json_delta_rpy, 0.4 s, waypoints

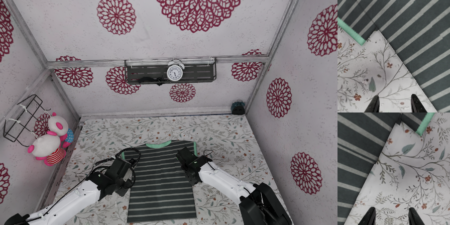R 301 -179 74, 37 -20 -91, 48 -80 37, 40. L 272 176 76, 42 -1 -91, -54 -81 -24, 40. Camera -61 -44 887, 69 -1 -72, -3 -100 -2

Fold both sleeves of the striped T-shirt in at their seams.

{"right": {"position": {"x": 108.6, "y": -9.7, "z": -12.2}, "rotation": {"roll": 13.1, "pitch": 9.0, "yaw": -23.3}}, "left": {"position": {"x": 67.5, "y": 16.2, "z": -3.1}, "rotation": {"roll": -2.6, "pitch": 13.5, "yaw": 25.2}, "grip": 0.44}}
